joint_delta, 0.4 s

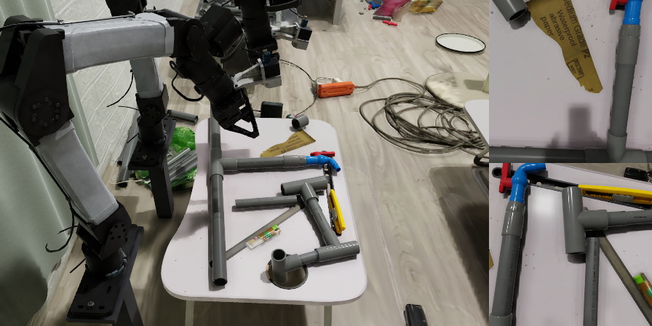R joints 51 80 69 -52 22 33, 261 18 199, 56 10 -82, 20 -98 1, 57. L joints 3 85 84 -77 1 -6, 292 213 210, 20 0 -98, 15 -99 3, 55. Camera 275 -654 653, -3 77 -64, 100 4 0

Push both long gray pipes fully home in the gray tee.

R455490775168469514501 L684330528426555690501
